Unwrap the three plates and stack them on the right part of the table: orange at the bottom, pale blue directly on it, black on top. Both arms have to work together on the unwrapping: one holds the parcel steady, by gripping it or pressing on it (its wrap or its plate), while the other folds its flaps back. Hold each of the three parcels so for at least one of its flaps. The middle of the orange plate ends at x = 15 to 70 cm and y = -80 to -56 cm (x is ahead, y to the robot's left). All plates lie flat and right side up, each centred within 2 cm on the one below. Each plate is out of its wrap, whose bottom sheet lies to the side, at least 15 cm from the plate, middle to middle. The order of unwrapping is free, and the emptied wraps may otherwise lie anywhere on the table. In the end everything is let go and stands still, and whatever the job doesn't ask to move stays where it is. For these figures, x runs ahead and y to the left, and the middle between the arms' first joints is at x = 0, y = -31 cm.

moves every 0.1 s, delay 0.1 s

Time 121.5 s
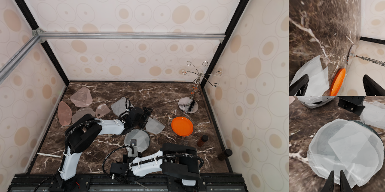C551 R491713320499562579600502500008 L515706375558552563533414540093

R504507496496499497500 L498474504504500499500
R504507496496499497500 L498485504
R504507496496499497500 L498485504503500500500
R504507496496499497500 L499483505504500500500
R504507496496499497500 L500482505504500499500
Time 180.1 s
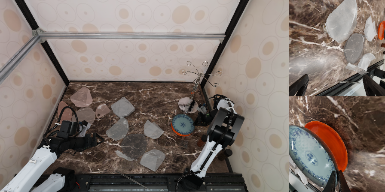C551 R588712361451587503587549493004 L442697322555577531580440508094

R500513506
R501511505
R501511506
R501511506
R501510506
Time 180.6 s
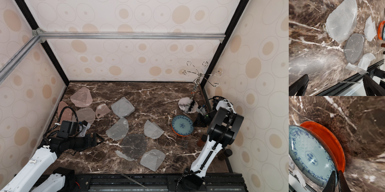C551 R588715361451587503587549493004 L442697322555577531580440508094

R501508505
R501506505
R501504505
R501504505
R500504505
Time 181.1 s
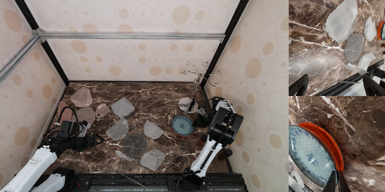C551 R588716361451587503587549493004 L442697322555577531580440508094

R500504505
R500503504
R500502503
hold
hold
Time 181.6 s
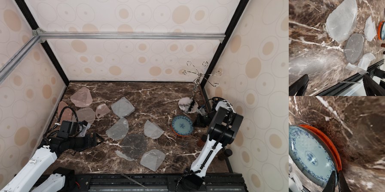C551 R588718362452587504587548494004 L442697322555577531580440508094

hold
R498499500499501500514
R497498500499500501509
R498498500500500500505
R499497500
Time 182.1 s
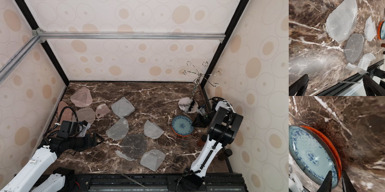C551 R588718362452587504587548493013 L442697322555577531580440508094

R501494499
R502492499
R506485499
R510478499
R516468500
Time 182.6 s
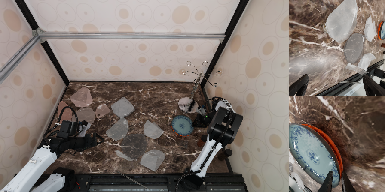C551 R588717362451587503587549492013 L442697322555577531580440508094

R520462499
R516470497
R509480495
R502490493
R502492495
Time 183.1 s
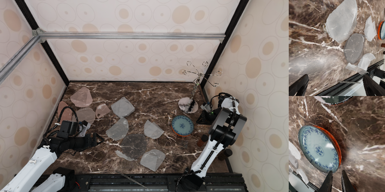C551 R593708363451587505587549491013 L442697322555577531580440508094

R503493498
R503493499
R504494500
R504494500
R503496500
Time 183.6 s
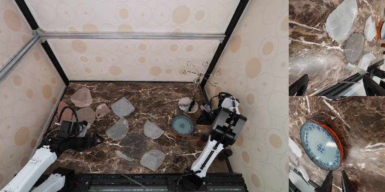C551 R593707362450587504586550493013 L442697322555577531580440508094

R503497500
R502497500
R501497501
R501497501
R500497501
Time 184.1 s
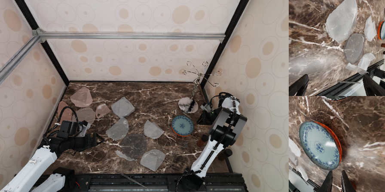C551 R593707362451587503587549493013 L442697322555577531580440508094

R500498501
hold
hold
hold
hold
R492491497506499496527 L496487501500497500500
